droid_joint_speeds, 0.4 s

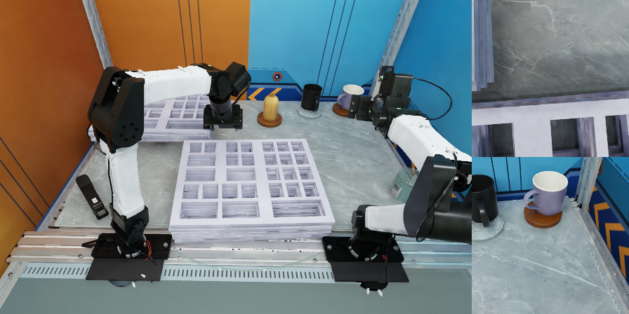R joints -8 55 43 -12 6 0, 334 -369 242, 89 -23 -39, -23 -97 4, 93. L joints -42 99 85 -53 -16 -38, 335 73 154, 47 -3 -88, -1 -100 3, 70. Camera -385 33 676, 74 0 -67, 1 -100 1

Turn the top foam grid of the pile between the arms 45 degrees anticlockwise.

[0.00, 0.00, 0.00, 0.00, 0.00, 0.00, 0.00, -0.42, 0.07, 0.09, -0.19, -0.13, -0.46, 0.24]
